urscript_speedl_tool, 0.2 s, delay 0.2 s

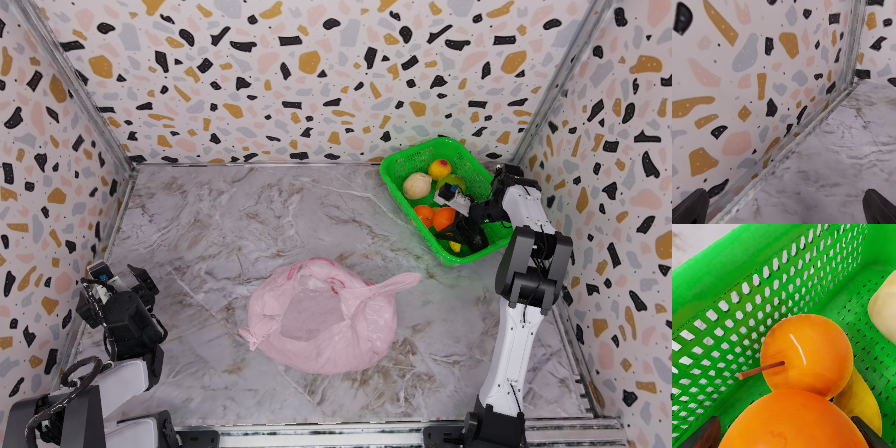R 290 875 597, -67 71 21, 32 2 95, 80. L -467 782 377, -67 18 72, 74 9 67, 94. Camera 924, 1 83 56, 100 -1 0

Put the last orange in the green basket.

speedl(in_tool([0.000, 0.000, 0.000, 0.00, 0.00, 0.00]), a=5) # right
rq_move(37) # right
speedl(in_tool([0.000, 0.000, 0.000, 0.00, 0.00, 0.00]), a=5) # left
rq_move(0) # left
